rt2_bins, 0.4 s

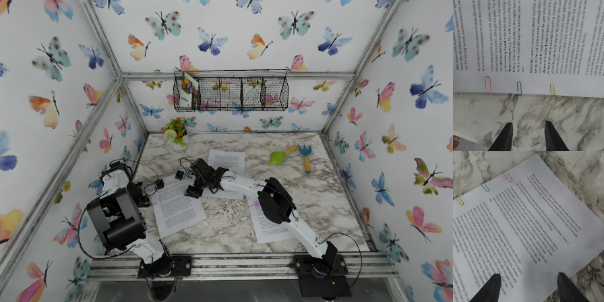R 318 249 55, 11 69 -72, 99 -17 -1, 60. L 243 423 78, 6 -16 -99, -90 -44 1, 34. Camera -123 67 890, 63 -1 -78, -1 -100 0

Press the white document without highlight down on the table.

0 128 128 104 128 128 128 95 113 113 108 106 119 146 163
